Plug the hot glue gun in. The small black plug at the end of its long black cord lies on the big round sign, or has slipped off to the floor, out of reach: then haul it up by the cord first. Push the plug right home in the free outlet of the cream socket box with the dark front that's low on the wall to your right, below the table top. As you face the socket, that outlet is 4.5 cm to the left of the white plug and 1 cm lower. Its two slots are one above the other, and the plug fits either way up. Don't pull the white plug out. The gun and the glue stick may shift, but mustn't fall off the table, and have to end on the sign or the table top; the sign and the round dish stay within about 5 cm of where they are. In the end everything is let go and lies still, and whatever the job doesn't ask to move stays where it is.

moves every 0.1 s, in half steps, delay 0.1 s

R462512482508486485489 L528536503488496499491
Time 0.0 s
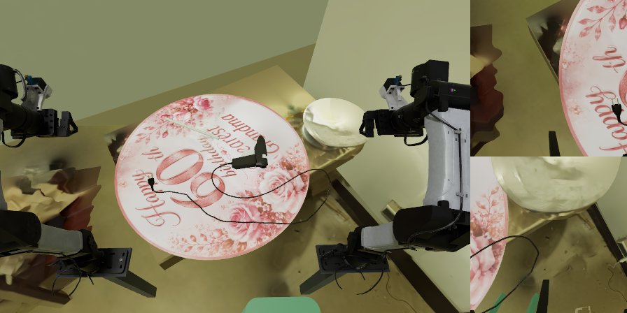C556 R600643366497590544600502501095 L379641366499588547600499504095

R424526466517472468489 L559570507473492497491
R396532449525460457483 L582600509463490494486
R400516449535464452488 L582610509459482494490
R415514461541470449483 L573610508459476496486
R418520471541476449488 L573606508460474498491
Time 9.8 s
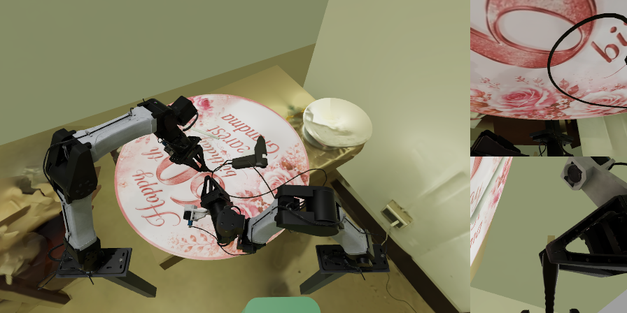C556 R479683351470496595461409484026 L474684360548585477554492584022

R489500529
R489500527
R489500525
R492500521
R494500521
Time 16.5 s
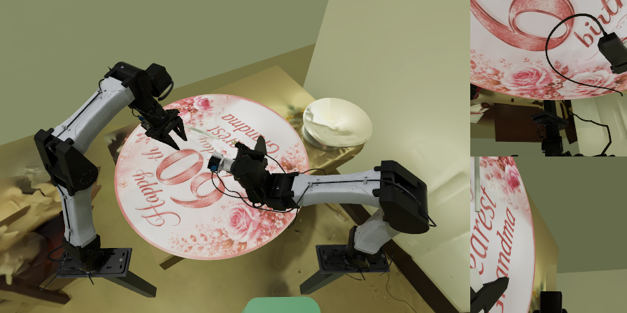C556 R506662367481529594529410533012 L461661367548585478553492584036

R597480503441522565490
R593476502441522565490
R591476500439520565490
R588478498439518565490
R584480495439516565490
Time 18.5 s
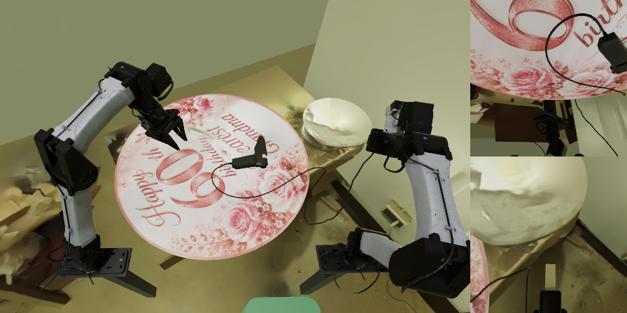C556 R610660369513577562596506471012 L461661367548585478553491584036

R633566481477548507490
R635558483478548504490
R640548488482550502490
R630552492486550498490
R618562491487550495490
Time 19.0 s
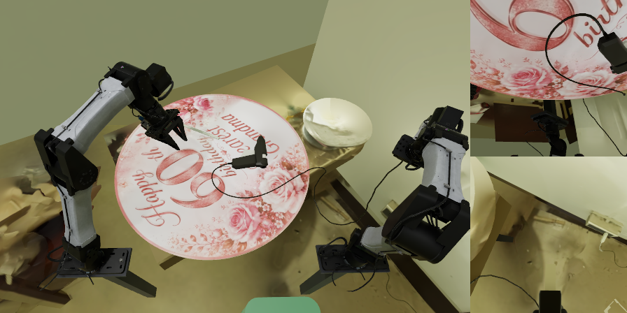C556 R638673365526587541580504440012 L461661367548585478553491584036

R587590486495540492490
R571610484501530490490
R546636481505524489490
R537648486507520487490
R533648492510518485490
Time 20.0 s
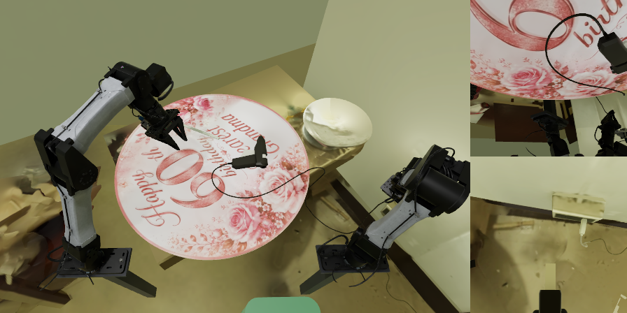C556 R653728357541587529560498420012 L461661367548585478553491584036

R544622501521520473490
R544618499521520473490
R544616499523522471490
R549614503523522471490
R541564507519516476490
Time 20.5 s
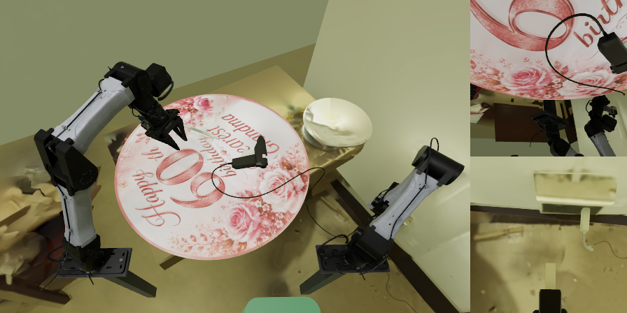C556 R656761354549583528553498415012 L461661367548585478553491584036

R533514506516512480490
R525478505512510485490
R516484498507508489490
R505494489502508496490
R500500486500508498490
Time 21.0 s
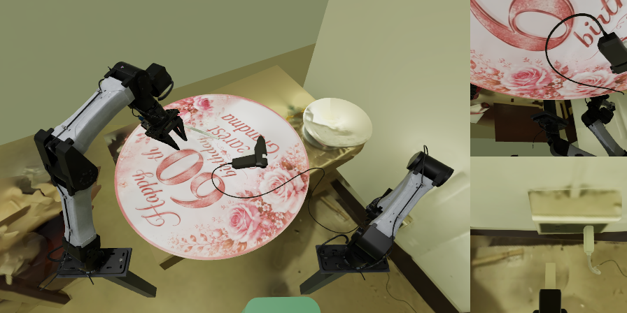C556 R661765356557575533549501413012 L461661367548585478553491584036

R496502484498506500490
R494506487
R495506491
R495506494
R495506494
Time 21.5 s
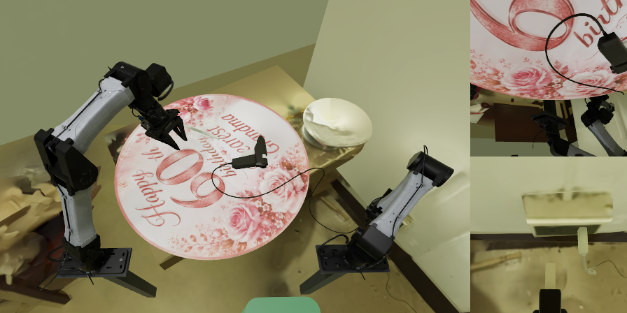C556 R661765355559574532547500412012 L461661367548585478553491584036

R495506494
R496506496
R496506496
R496504498
hold
hold
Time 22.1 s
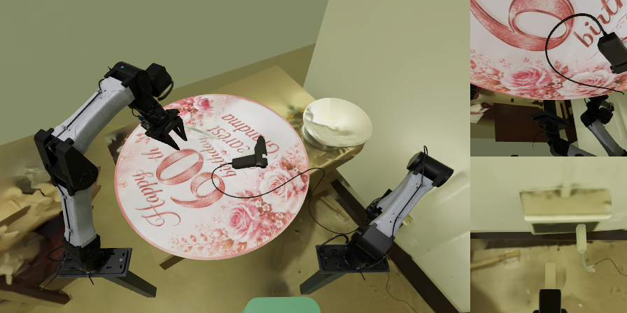C556 R661765354559575531546500411012 L461661367548585478553491584036

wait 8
R502530502502500498490
R506558503502500496490
R513582507503500494490
R519580510505500491490
R528568515509500487490
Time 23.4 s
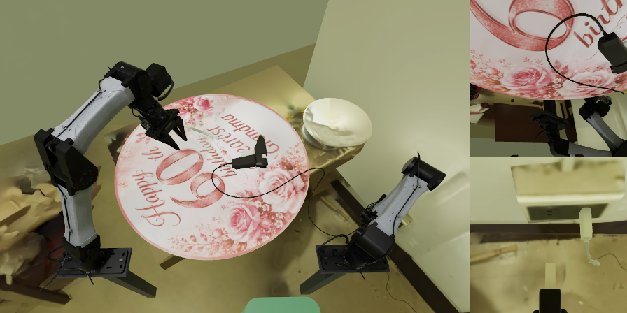C556 R660777353558576530546500411012 L461661367548585478553491584036

R530564517510500485490
R530564515508500485490
R526560513506500485490
R523538511505500487490
R528518513505500489490
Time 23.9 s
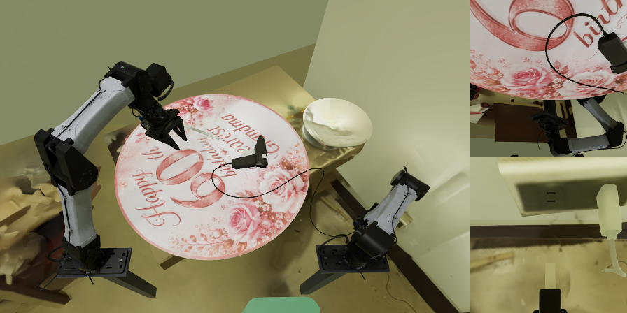C556 R663794355562572533547500412012 L461661367548585478553491584036

R534504516505500491490
R538498516503502492490
R538498516
R530500515
R523502509
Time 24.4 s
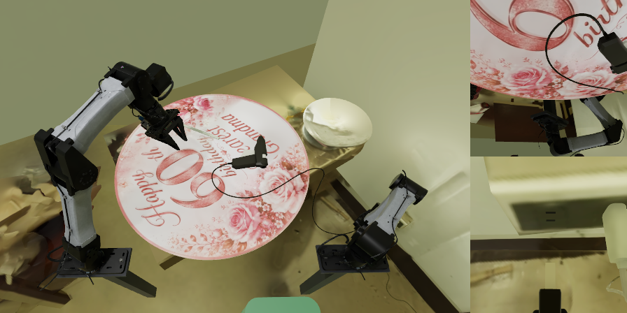C556 R668796358565568534546501411012 L461661367548585478553491584036

R521500510
R523498509
R526496513
R528494515
R524492515
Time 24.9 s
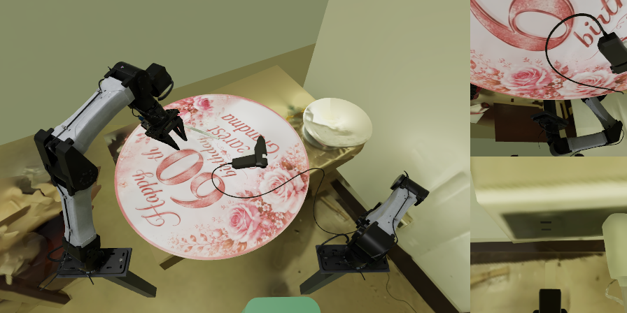C556 R671797358565569533545500411012 L461661367548585478553491584036

R518492514
R515490512
R516488514
R516488514
R516486514
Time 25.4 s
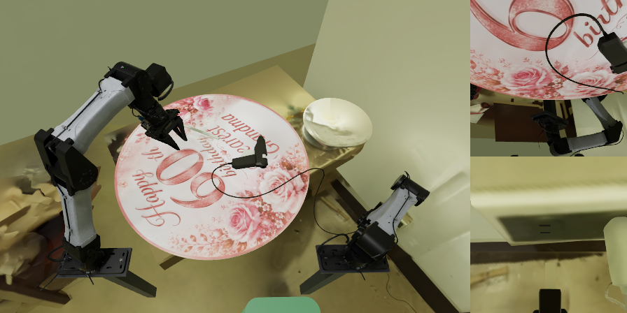C556 R671798358564570532545499411012 L461661367548585478553491584036

R515486512
R513488511
R513488511
R511488511
R509488509
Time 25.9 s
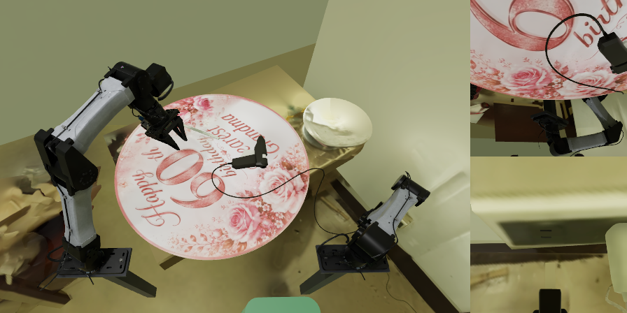C556 R672798359564569533546499411012 L461661367548585478553491584036

R505492506
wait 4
R500502500
R502502502
R504502504
R507502505
R509502505
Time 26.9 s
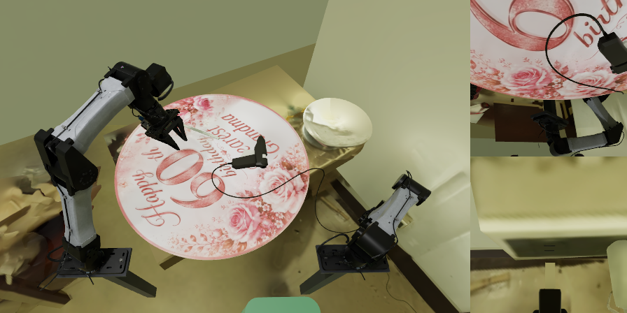C556 R674796360565568534546500411012 L461661367548585478553491584036

R509502505
R508502503
R508502503
R508502503
R508502503
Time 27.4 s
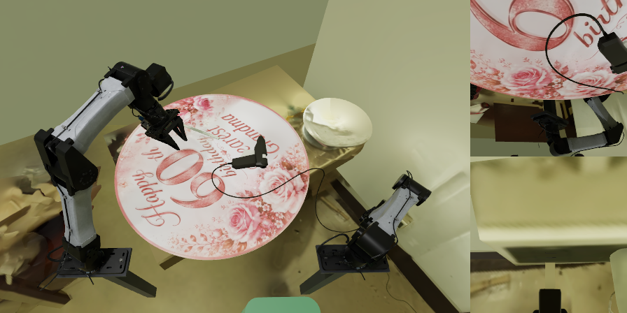C556 R675797361565568534546500411012 L461661367548585478553491584036

R508502503
R508500503
R508502503
R510502503
R511502505
R513502505
R513502505
R513502505
R513502505
R513502505
R513502505
R513502505
R513502505
R513502505
R513502505
R513502505
R513502505
R513502505
R513500505
R515498504
R515496504
R517494504
R514496502
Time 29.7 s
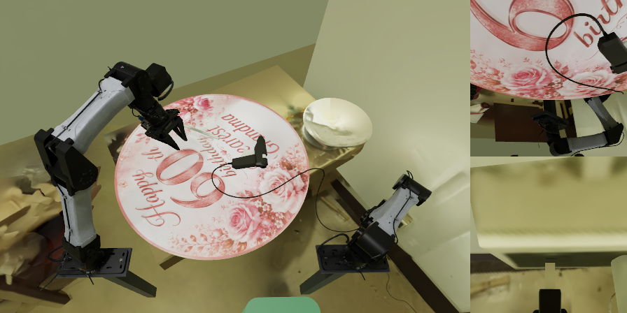C556 R676796362565568534546500411012 L461661367548585478553491584036

R512496503
R506498501
R506498501
R506498501
R506498501
R506498501
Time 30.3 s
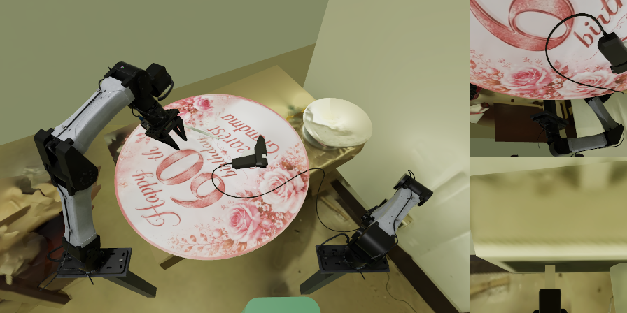C556 R677796362564569534546500411012 L461661367548585478553491584036

R506498501
R504498502
R504498502
R504498502
R504498502
R504498502
R504498502
R504498502
R504498502
R504498502
R504498502
R508496503
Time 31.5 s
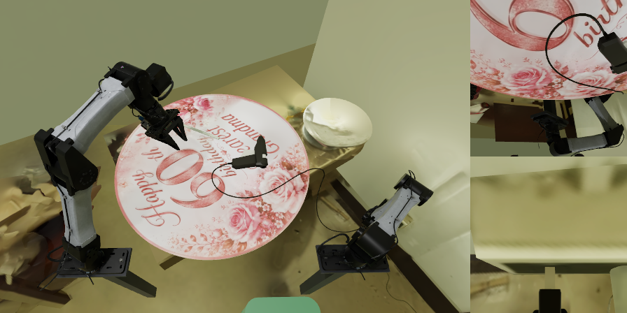C556 R677796362564569533547499412012 L461661367548585478553491584036

R504496502
hold
hold
R519488510
R525486511
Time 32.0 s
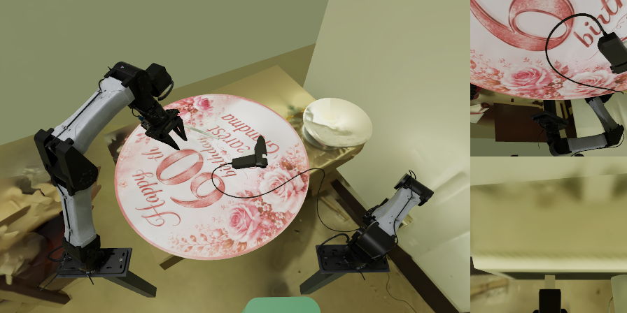C556 R678796363564569533547499412012 L461661367548585478553491584036

R528486513
R530484515
R532482517
R536480518
R541478522504500496490
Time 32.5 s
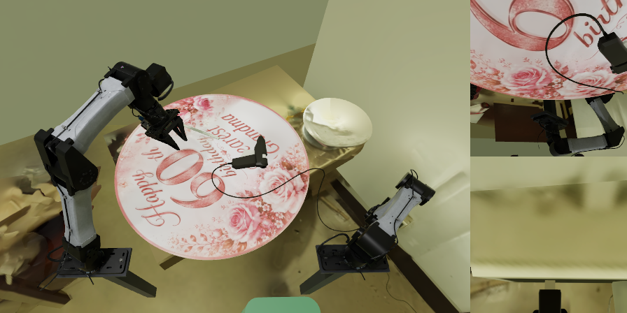C556 R679796363563571532547499412012 L461661367548585478553491584036

R545478523505500493490
R547476525505500493490
R549474525505500491490
R543474521505500491490
R545474523507500491490
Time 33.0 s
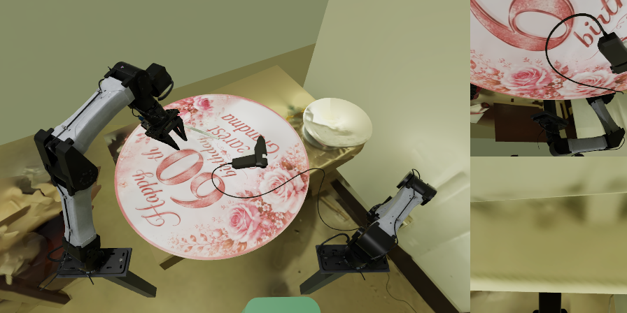C556 R680796363561572532547499412012 L461661367548585478553491584036

R547472523507500491490
R549472525507500489490
R500500500500500500490
hold
R500498500
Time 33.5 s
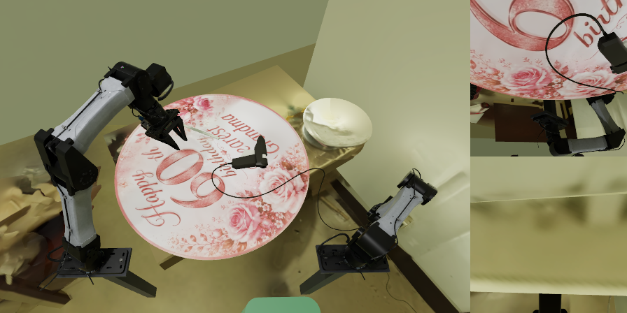C556 R680796363561573531547499412012 L461661367548585478553491584036

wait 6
R506496501
R506496501
R506496501
R506496503
R526490513
R532490517
R534488518
R538488520
R538488520
R541486522
R543486523
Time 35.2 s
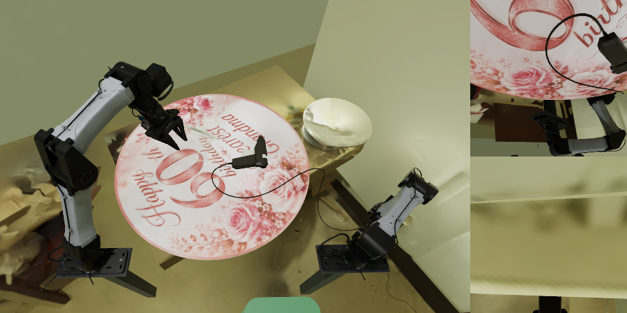C556 R680796363559575530547499412012 L461661367548585478553491584036

R547486523504500496490
R500500500500500500490
hold
R500498500
hold
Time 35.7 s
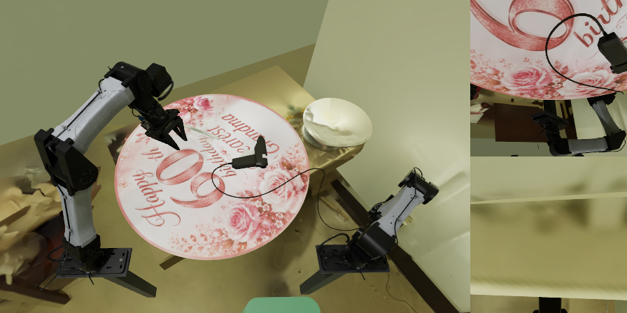C556 R680796363558575530547499412012 L461661367548585478553491584036

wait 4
R500498500500500500517
R500498500500500500517
R500500500500500500514
R494504497
R487510495
R487510495
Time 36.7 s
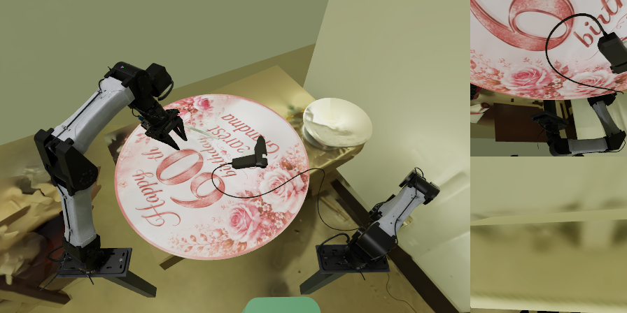C556 R682795364560574531546499411028 L461661367548585478553491584036

R489510495
R491510495
R479492488
R468476483
R459454478
R465436490506500495500
R461420492509500491500
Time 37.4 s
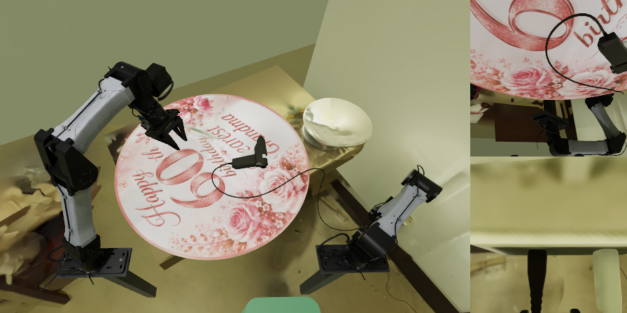C556 R674793358556578527546497411028 L461661367548585478553491584036

R457414491511502489500
R452412485511502489500
R452412485513502489500
R475436497513504489500
R499460510513504490500
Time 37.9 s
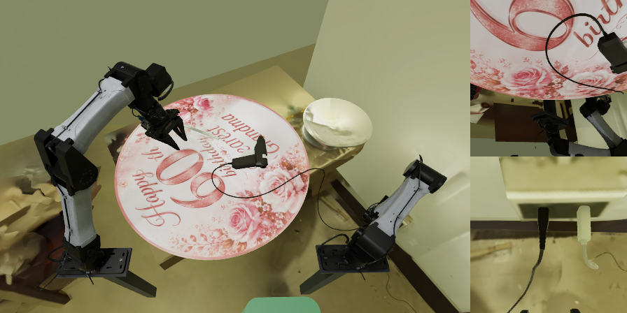C556 R661778352557577528547498412028 L461661367548585478553491584036

R514480517511504491500
R513488513507502493500
R511490511506502495500
R507492509506502495500
R507494507
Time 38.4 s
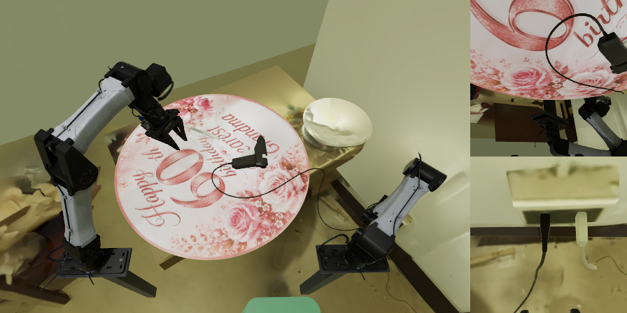C556 R661775353559575530546499411028 L461661367548585478553491584036

R503496506
hold
hold
R498504498
R498504498
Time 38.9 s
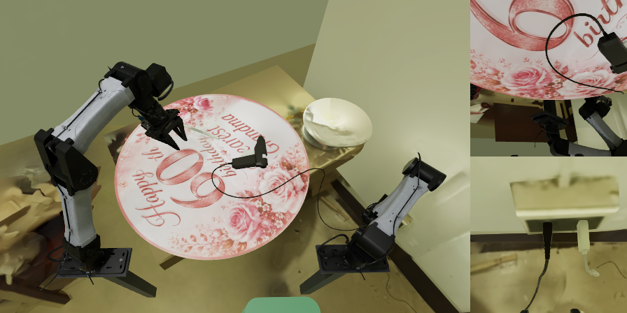C556 R662774354561573531545500411028 L461661367548585478553491584036

R498504498
R498504496
R498504496
R498504496
R498504496
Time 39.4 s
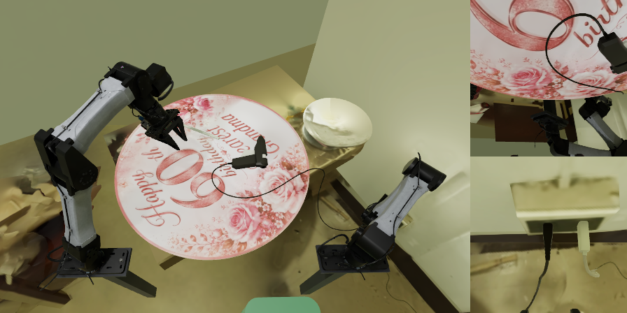C556 R663774354561573531545500411028 L461661367548585478553491584036

R498504496
R498504496
R498504496
R498504496
R498504496
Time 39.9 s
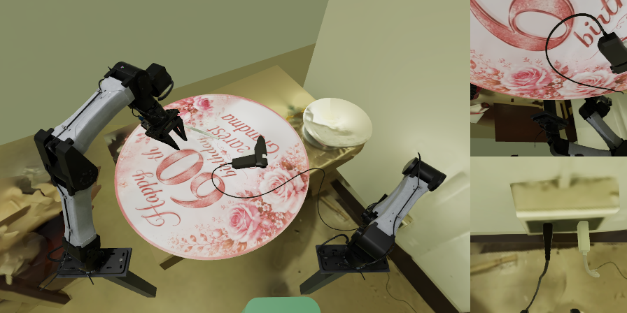C556 R663774354561573531545500411028 L461661367548585478553491584036

R498504496
R498504498
R496504498
R498504498
R498502498
R498502498
R498502498
R498502496
R498502498
R498502498
done
